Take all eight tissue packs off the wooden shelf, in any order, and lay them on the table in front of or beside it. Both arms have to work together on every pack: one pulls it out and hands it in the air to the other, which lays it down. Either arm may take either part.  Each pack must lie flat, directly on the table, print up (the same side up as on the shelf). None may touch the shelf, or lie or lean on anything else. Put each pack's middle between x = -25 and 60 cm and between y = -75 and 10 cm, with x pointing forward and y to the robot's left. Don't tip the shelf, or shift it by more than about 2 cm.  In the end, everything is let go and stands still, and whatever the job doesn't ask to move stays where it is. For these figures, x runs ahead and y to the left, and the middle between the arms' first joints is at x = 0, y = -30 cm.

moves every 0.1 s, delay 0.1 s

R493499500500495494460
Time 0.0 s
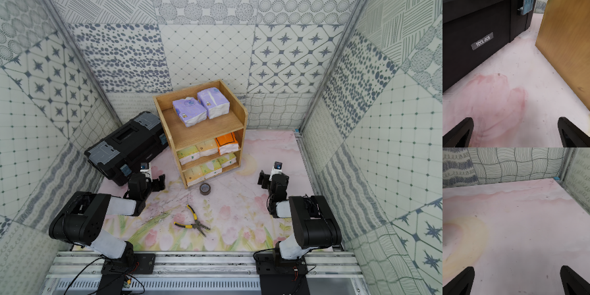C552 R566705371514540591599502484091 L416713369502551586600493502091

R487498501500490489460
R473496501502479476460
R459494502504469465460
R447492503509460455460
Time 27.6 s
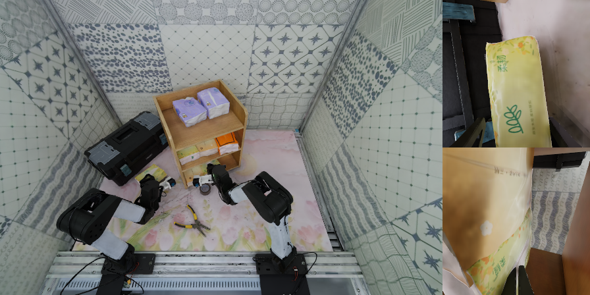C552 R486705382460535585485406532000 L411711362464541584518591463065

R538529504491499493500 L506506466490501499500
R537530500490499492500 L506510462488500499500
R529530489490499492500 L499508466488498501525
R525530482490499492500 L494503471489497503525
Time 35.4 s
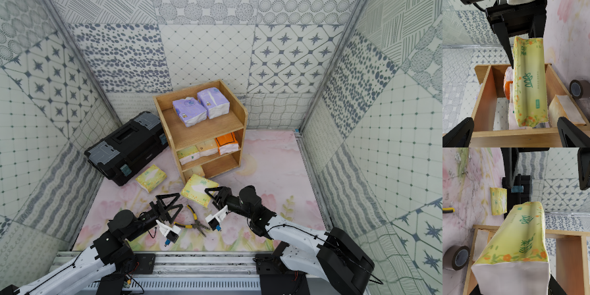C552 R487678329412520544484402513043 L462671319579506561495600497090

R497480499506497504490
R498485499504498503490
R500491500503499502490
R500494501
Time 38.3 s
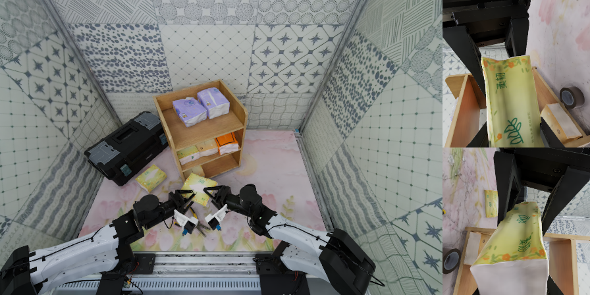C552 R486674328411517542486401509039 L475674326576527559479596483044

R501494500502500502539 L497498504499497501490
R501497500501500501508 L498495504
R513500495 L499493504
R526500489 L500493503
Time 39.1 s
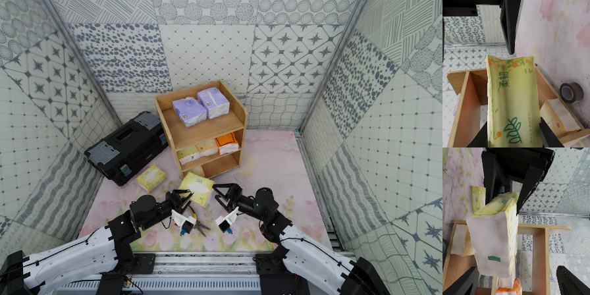C552 R496664324410504544495400499082 L472672324574527561479596483043

R502534495490499492500 L464513483484479515490
R501536498490500492500 L465517496476468521490
R501531498491500493500 L461515505472455521490
R501529499492500494500 L450520509472446519490
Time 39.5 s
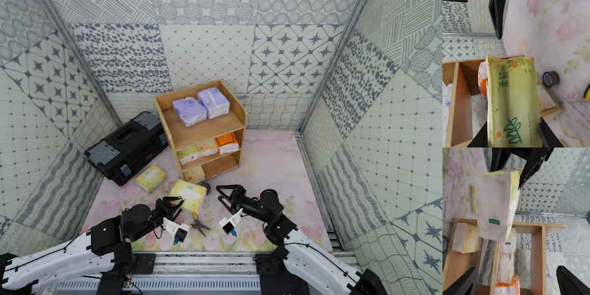C552 R498664323410505543494400500082 L465671317561544566472590466043

R496533505492504493460 L432528506481441512490
R491538510492508493460 L421530503491440506490
R480548524491518492460 L415529499503442502490
R475553537491528491460 L417526498511445500490
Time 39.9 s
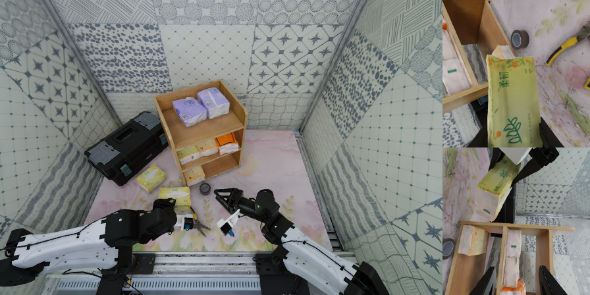C552 R495668323410510543491401503040 L452680318516566573485575435043

R471556550492537492464 L417528498515446502490
R473548559494544494485 L417527498517447504490
R475531563498547498500 L419522498519449505490
R477521563500547501500 L421519496520451506490
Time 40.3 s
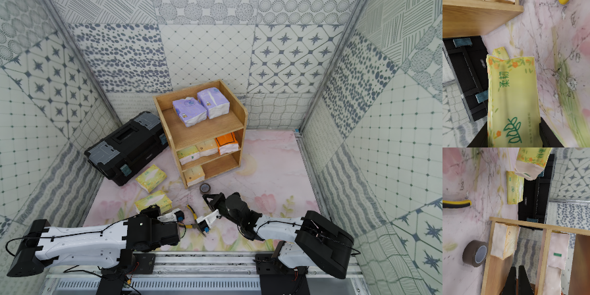C552 R481691334427531561476405519000 L431691317474561575514579441043

R488517551500540502500 L424517495519454507490
R498520538498533501500 L429515494517458509490
R509517521498523500500 L445509495514468508490
R511514510498515499500 L458505496511477508490
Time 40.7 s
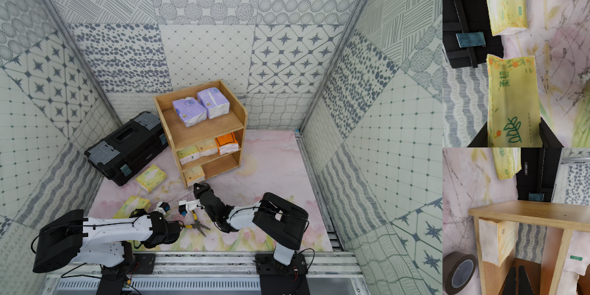C552 R472694349450529582485404525000 L410700315435549558533587464043

R512515503498509498500 L476499498508489506490
R510516501498506497500 L485495499505496506490
R508516500497505496500 L489493499503500506490
R508516499497504496500 L490492499501501507490
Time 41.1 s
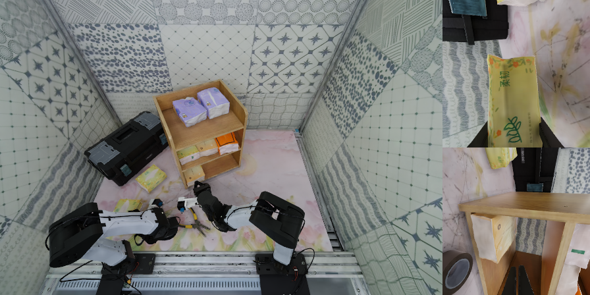C552 R473694350455528585488404525000 L404702315426545551539589477043

R507516499497504496500 L489492498500502508490
R507516499497503496500 L489492498499502509490
R507516499497503496500 L489492498499502509490
R507516499497503496500 L489492498498502509490
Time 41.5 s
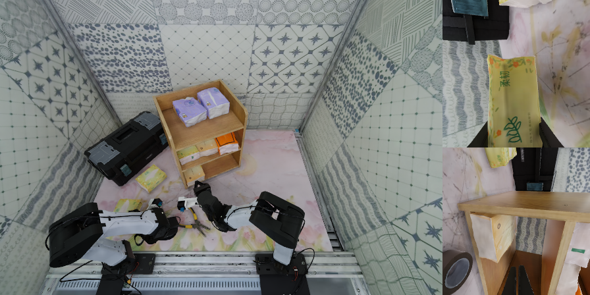C552 R473694351456528585488404525000 L404702315427545551540589478043

R506516499497503496500 L489492498498502509490
R507516499497503496500 L489492498498502509490
R506516499498503496500 L489492498498502509490
R506515499498503496500 L489492498498502509490
R505515499498502496500 L489492498498502509490
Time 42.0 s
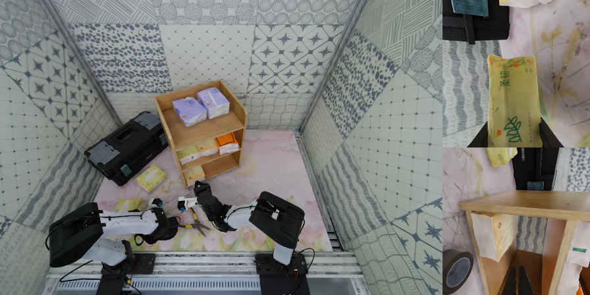C552 R474695351457528586488404526000 L404702315427545551540589479043

R505513498498502497500 L490492497498502508490
R505513498498502497500 L492493498498501507490
R505513498498502497500 L495495498498501505490
R505513498498502497500 L497496499499501503490
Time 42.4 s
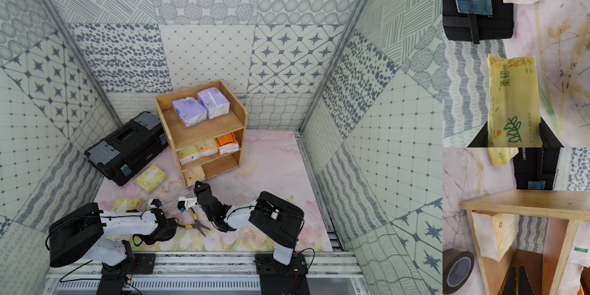C552 R474695351457528586488404526000 L402701315425541552535591478043

R505513498498502497500 L497497498499500503490
R504512498498502497500 L497498498
R504510498498501497500 L497498498
R504508499 L498498498
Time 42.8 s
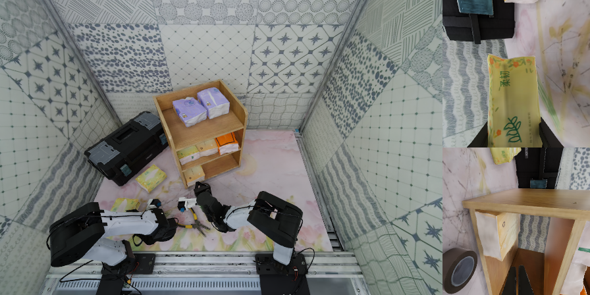C552 R474696351458529586488404526000 L402701315425541552534591478042

R503506499 L498498498
R503505499 L497498498
R503505499 L498498498
R503505499 L498498498
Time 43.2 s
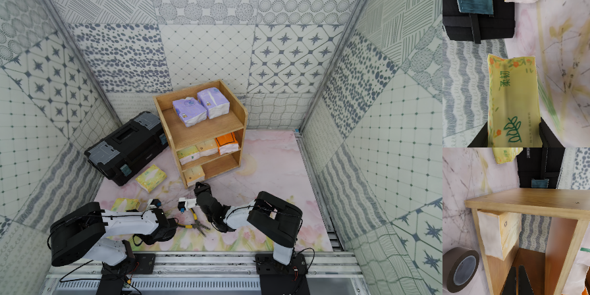C552 R474697350459530586487405527000 L402701315425540552534591478042

R503505499 L498498498
R503505499 L498498498
R503504499 L498498498
R503504499 L498498499
R502503500 L498499499
R502503500
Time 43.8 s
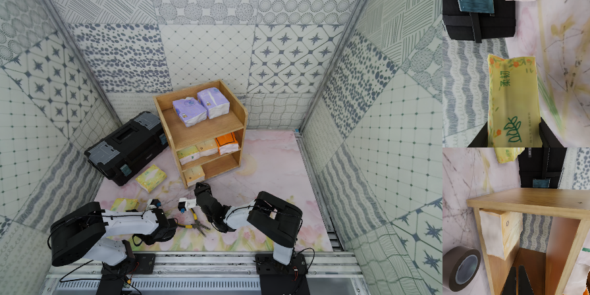C552 R474697350459531586487405527000 L402701315424540552533592478042

R502502500
R502502500
R502502500
R502502500
R502502500
R502502500
R502502500
R502502500
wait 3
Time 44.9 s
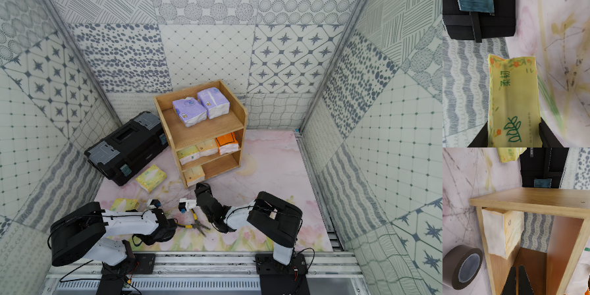C552 R475698350459531586486405528000 L401701315424540551532592477042

hold
R494500513501500501500 L499504501
R489500525 L498508503499501499490
R476499544503499502500 L496517505
R466492560505499504500 L496526509500502497490
R464490557506497504500 L498531512501503496490
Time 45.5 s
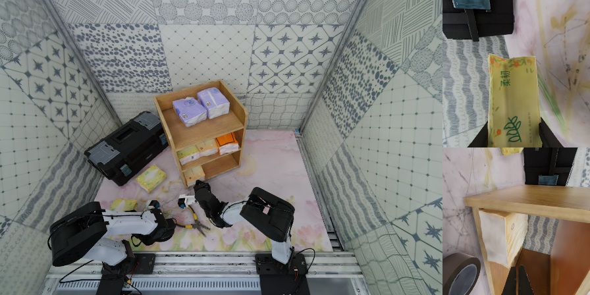C552 R473701358462532587485405529000 L399703314423539551530592475042

R468491547506496504500 L501533515502504495490
R479502525502495500500 L504529516503504495490
R486514511498495497500 L506524516504504495490
R492524501494496494500 L509514514504503496527
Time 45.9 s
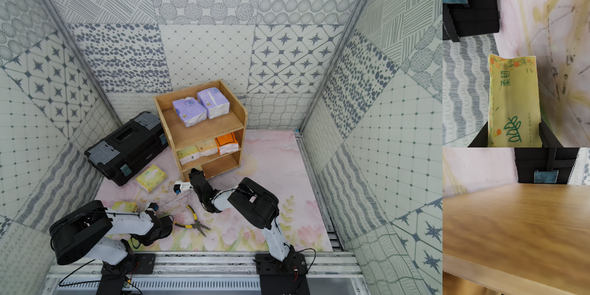C552 R467703373462530588487405527000 L396711315424541550530591472042

R496532498491496492500 L510507512504503496527
R501525500492497493500 L510504508504501495523
R506524501492497494500 L509503506503500495500
R515523503493496494500 L515501499502500493500
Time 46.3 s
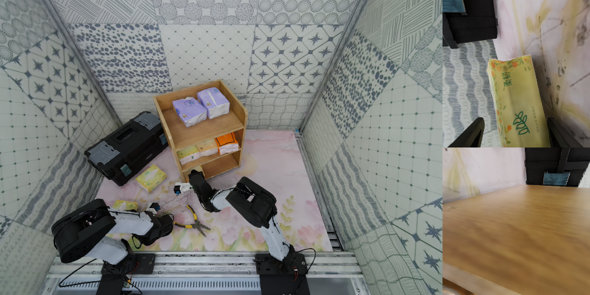C552 R466706373463533587484406530000 L396713317425540553529592472067

R526523507493497494500 L521499494501499492500
R539523512493498494500 L526499489499498490500
R548523514493499493500 L524500484498495489500
R552524514493499492500 L515491483498493491523
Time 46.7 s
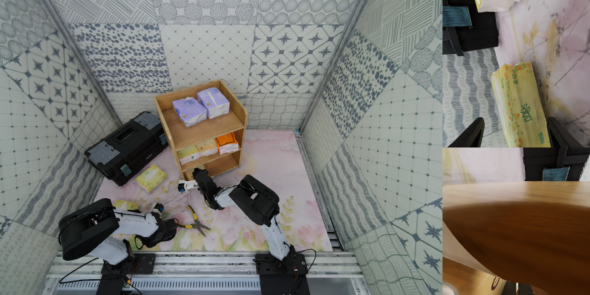C552 R470706376458533585486406530000 L403711317429542557530591471067

R557524518493501492500 L509480485499492495523
R558525518493502492500 L505471488500492497513
R550525512492500493500 L504466489501493498500
R536525503491497493500 L501476490500494498500
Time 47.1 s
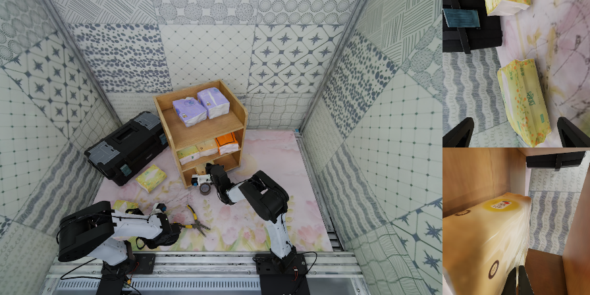C552 R486706384461533586488406530000 L407705314429543556533590472090

R527525498491496493500 L498487491499495498500
R522525490491497493500 L498497493499495498500
R520524484492497493500 L500501494499495497500
R521524476492498493500 L502503495499496496500
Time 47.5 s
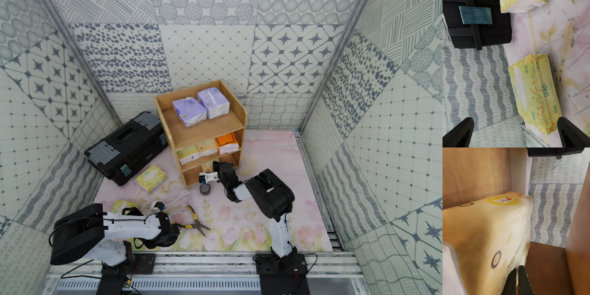C552 R493706386460533585488406531000 L406699313428541555531591473090

R521524471492498493500 L502503496499496496500
R519524472492498493500 L503504496499496496500
R516524475492498493500 L503504496499496495500
R509507486495498496500 L503504496499496495500
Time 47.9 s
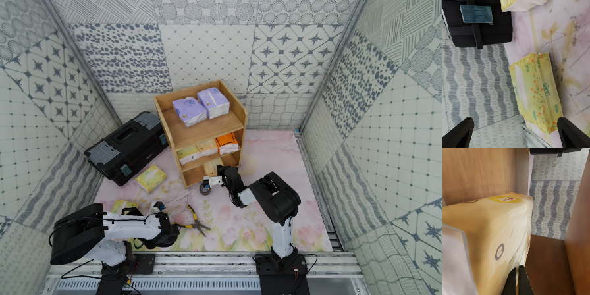C552 R498706380460533586487406530000 L406699313427541555531591473090

R504490493499498498500 L503504496499496495500
R502481496500498499500 L503504496499496495500
R500473498 L503504496499496495500
R508475481 L503503497500497496500
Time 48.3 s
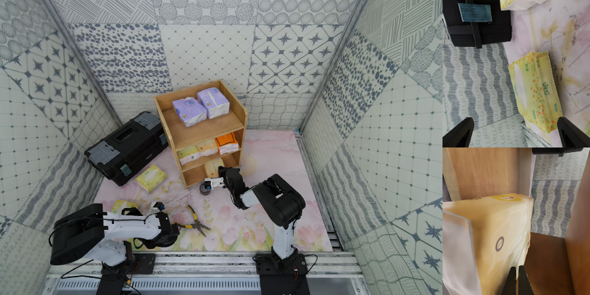C552 R500705378461535585486406532000 L406699313427542554532591472090

R517481463 L503502498500498497500
R524489448 L502502499
R525492445 L502501500
R509492467503499502540 L502501500
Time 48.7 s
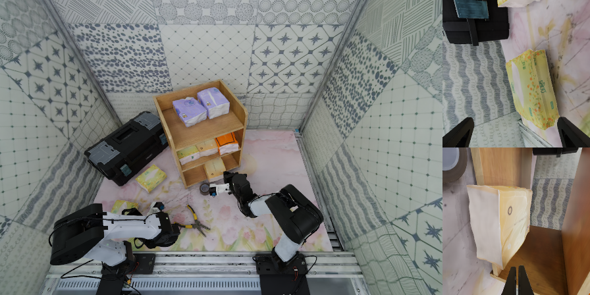C552 R507702366461537584485407534000 L406700312427544552534590473090

R498494489504499502540 L502501501
R487500509503500503540 L502501501
R483505516502500503540 L502500501
R477503521503500504540 L502500501
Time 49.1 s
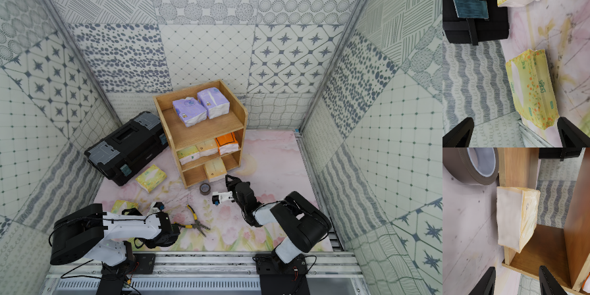C552 R509704359461538584483407534044 L406700312427544552534590473090

R474497524506500505525 L502500501
R476492521507499506508
R480490518507499506500
R488494510503499503500
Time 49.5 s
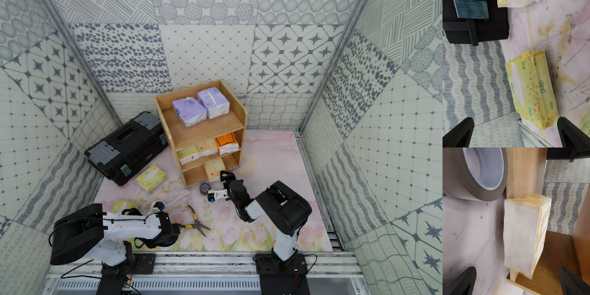C552 R504711365461540583483408536087 L406700312427544552535590473090

R492500504499499500500
R494500502
R494500501
R494497502
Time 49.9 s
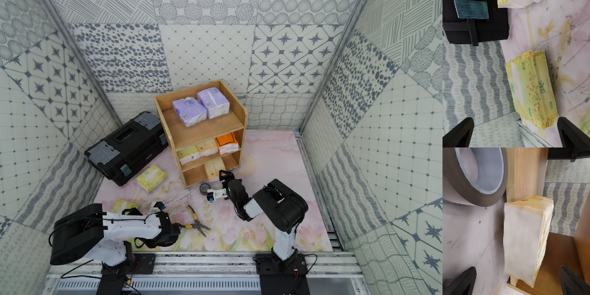C552 R503712366461540583483408536087 L407700312427544552535590473090

R494497501
R494497502
R494497501
R494497501
R494497501
R494497501
R494497501
R495497501
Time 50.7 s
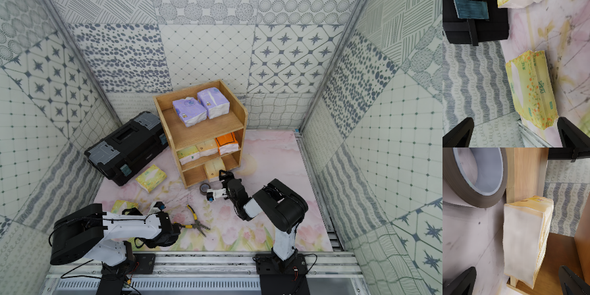C552 R503712366461540583483408536087 L407700312427544552535590473090

R496497501
R496497501
R497497501
R497497501
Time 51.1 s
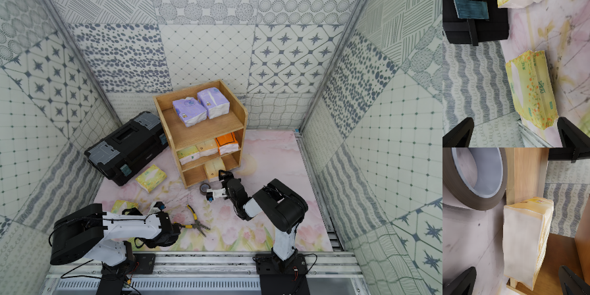C552 R502712366461540583483409537087 L407700312427544552535590473090

R498497501
R498498500
R498497500
R498497500
R498498500
R498497500
R498497501
R498497501
R498497501
R494497505 L507497503499505498500
R490497510 L514494507498510496500
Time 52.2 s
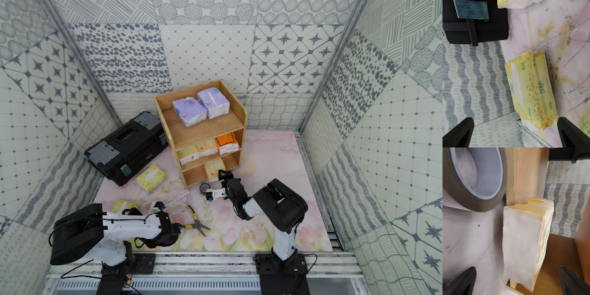C552 R502712366461541582482409537087 L407700312427544553535590473090

R483497519 L530487515494520493500
R479501524 L542481522490529492500
R481504522 L553475527489539495500
R484505517 L558472530490546499500
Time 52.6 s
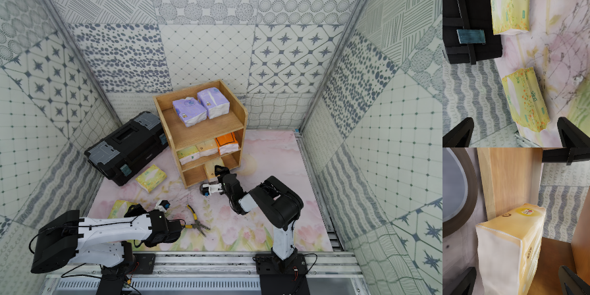C552 R497710373460539583484408535087 L416696316444556561541583462090

R492505509499500499460 L562472528496551506500
R497505504499500499460 L565472526502554509500
R500504501500501499460 L567472523510555509500
R500502501500501500460 L568471521516555507500
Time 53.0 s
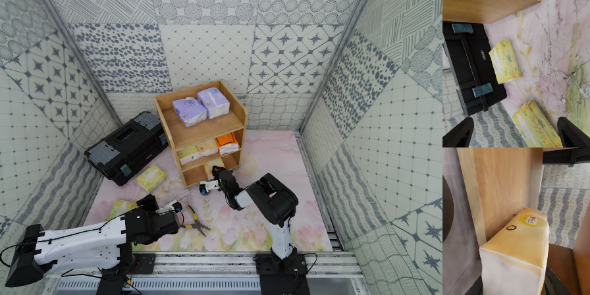C552 R494710376460540583483408536047 L432688322479561576519579442090

R500501501500501500460 L568472519519555504500
R500502501500500500460 L572470517520556501500
R503494494500500500460 L577465517520557496500
R507486486500500500460 L580461515521559492500
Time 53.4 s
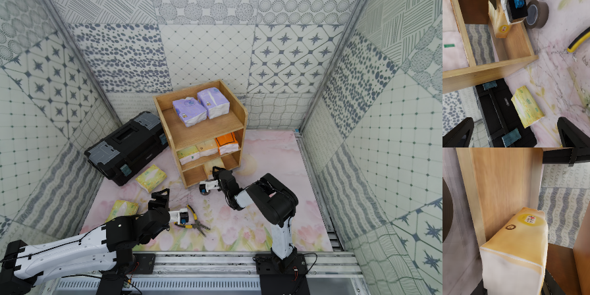C552 R494710376460540583483408536042 L448684327519552584488586450090

R514475472501500500490 L583454512522561487500
R520467461502500501490 L584449508523563482500
R523466455505501502460 L580448503523558481500
R524469455508502504460 L574444498523554479500
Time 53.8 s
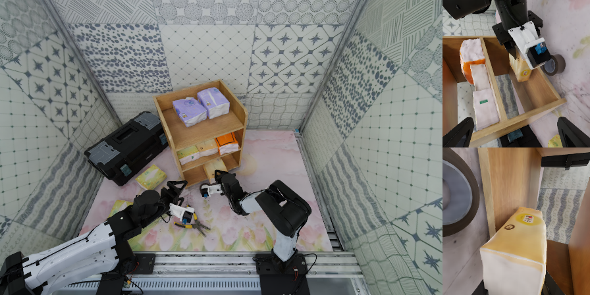C552 R497705366459541582482409537040 L466679334559542569474591467090

R529470452509500505460 L564442498522540480500
R534467451509498506490 L555438502521527480500
R531447460511489509490 L535456501515516487500
R524434466512481509490 L518476499508509493500
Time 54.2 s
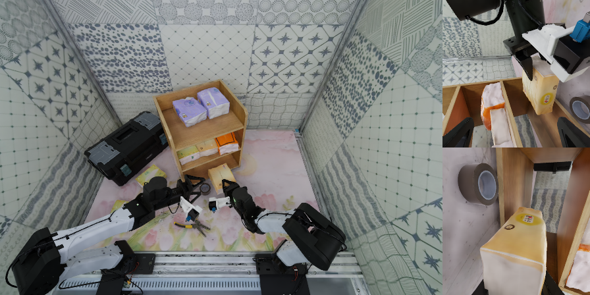C552 R507697349456535583484406531040 L483674336583529547476596483090

R511432473512471508490 L508484496506506495500
R502443472510465504490 L506486497505505496500
R490464474506465500490 L506486498505504496500
R484468476505468501490 L506486498505504496500
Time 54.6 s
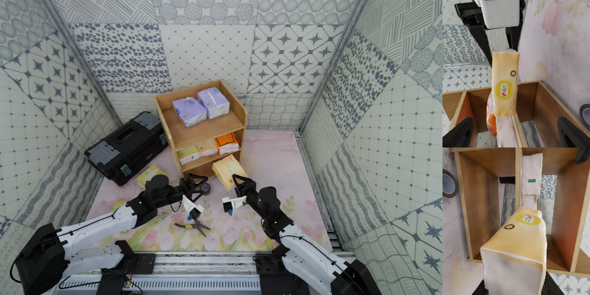C552 R514675344441517579493401515040 L485672335585528544477596485090

R485481480503476501490 L505485499505503496500
R489484484504484501490 L505486499505503496500
R493486490505490501490 L505485499505503496500
R496486495506494501490 L505485499505503495500
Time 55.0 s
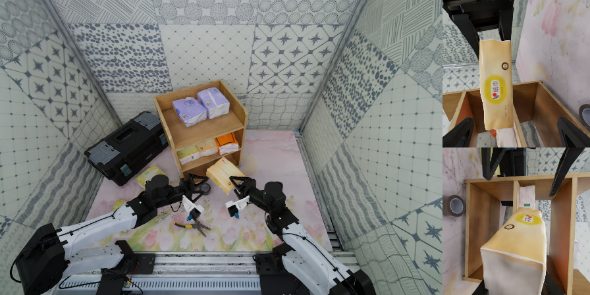C552 R511672339424518562489402516040 L485673335585528544476596485090

R498484498507497501490 L505485499505503495500
R499484500507498501490 L505485499505503495500
R500484500507499501490 L505485499505503495500
R500484501507499502490 L505485499505503495500
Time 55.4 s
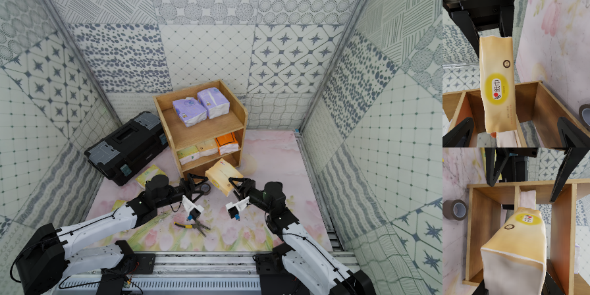C552 R510672338423519560489402516040 L485673335585528544476596485090

R500484501507499502490 L505485500505503496500
R500484501507499502490 L504487500505502496500
R500484500507499502490 L503490501504502497500
R500484500507499502490 L502493501503501498500
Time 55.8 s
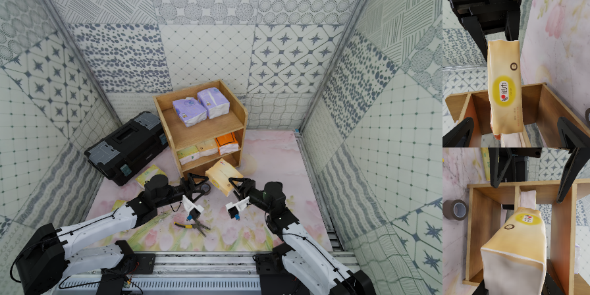C552 R510672338423519560489402516040 L486670335587525543479597488090

R500484501507499502490 L502495501
R500485501506499501490 L501496502
R500485501506499501490 L501496502
R500486501506499501490 L501496502
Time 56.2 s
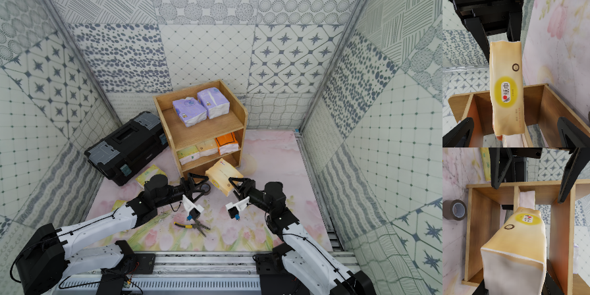C552 R510671338422518560489402515039 L486670335587524542479597488090

R500487501506499501490 L501496502
R500488501505499501490 L501496502
R500488501505499501490 L501496502
R500488501505499501490 L501497501
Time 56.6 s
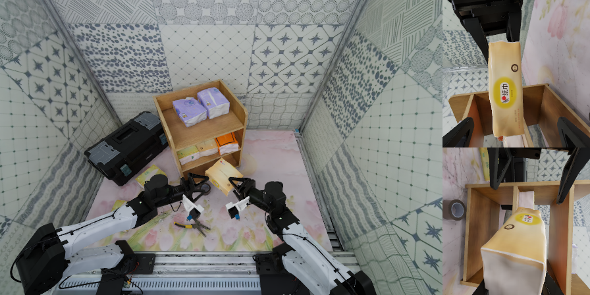C552 R510671338422518560489402514039 L486670335588523542479597489090

R500488501505499501490 L500497501
R500488501505499501490
R500489501505499501490
R500491500504500501490
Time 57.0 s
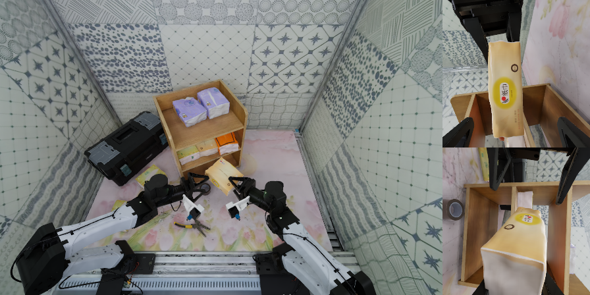C552 R510670338422517560489401513039 L486669335588523542480597490090

R500494500503500501490
R500495500
R500496500
R500497500
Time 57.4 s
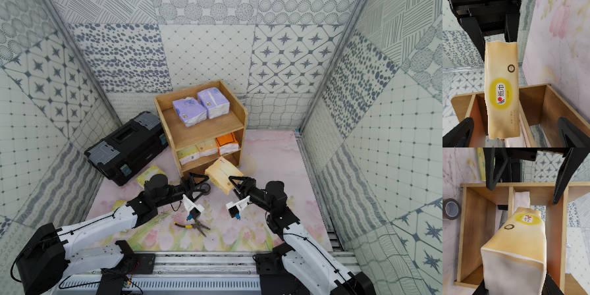C552 R510669338422515560489401511039 L486669335588522542480597490090

R500497500
R500497500
R500497500
R500497500
R500497500
R500498500
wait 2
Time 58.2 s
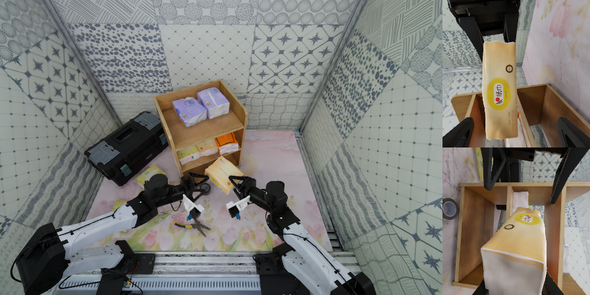C552 R510668338422514560490401510039 L486669335588522542480597490090

hold
L506499503
L513497507500501500500
L524495514500502501500
L531495518500503501500
L530495516500503501500
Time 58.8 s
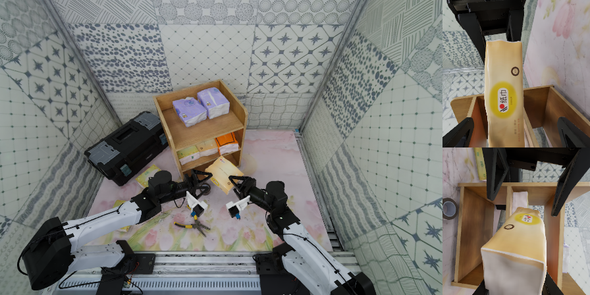C552 R510668338422514560490401510039 L491667338588523541480597490090

L525497512
L515500505499502500460
L508502502499501501460
L503504500499501501460
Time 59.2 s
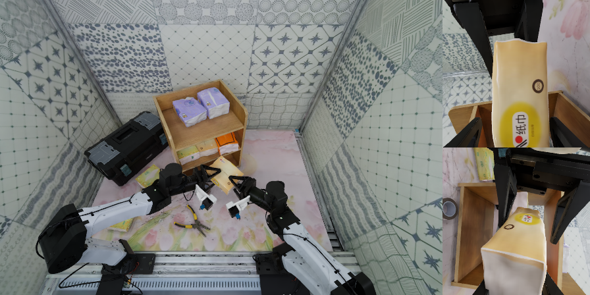C552 R510668338422514560490401510039 L498665342589522539479597491062

L502504499499501501460
R500503500 L502504499499501501460
R500504500498500499464 L502504499499501501464
R500505500498500499464 L502504499499501501464
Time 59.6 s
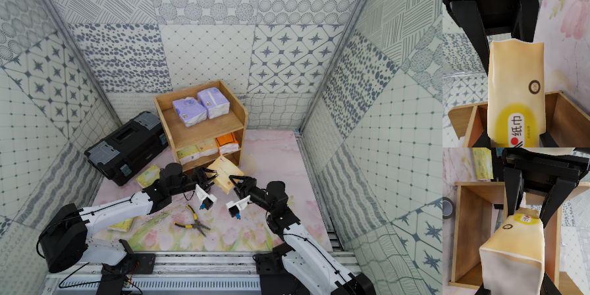C552 R510667338422513561491401508036 L498665342589523539479597491036

R501505500498500499464 L502504499499501501464
R501505500498500499540 L502505499
R501505499498500499540 L502505499
R500505498498499499536 L502504499
R501505498498499499505 L501501499
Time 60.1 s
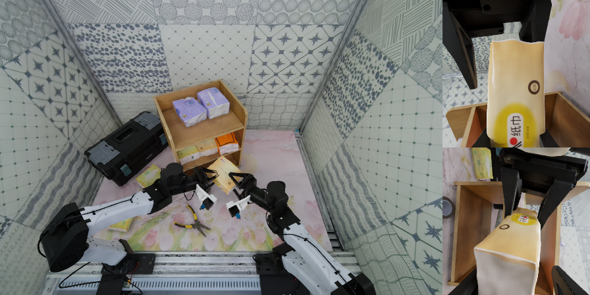C552 R511666338422512561491401508073 L498666342589524539478597490037

R510506491
R519506484
R527498476496499498514 L490498495
R528496470493498497514 L479500490
